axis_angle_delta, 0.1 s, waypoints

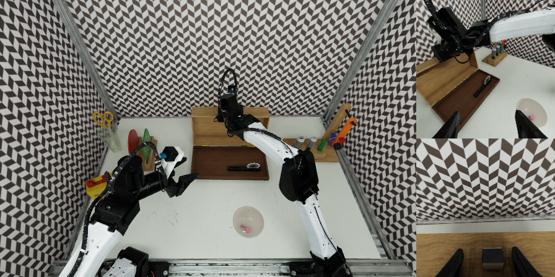R 596 -23 209, 89 -1 -45, -2 -100 -1, 54. L 236 125 305, 56 -79 -26, -82 -58 -1, 64. Camera -119 57 879, 63 1 -77, 0 -100 -2

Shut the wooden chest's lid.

right position: 0.1 -0.6 -0.4; rotation: -0.20 0.68 -0.71 1.5; gripper: 5.5
left position: 0.0 0.0 -0.1; rotation: -0.89 0.46 -0.01 0.2; gripper: 6.5
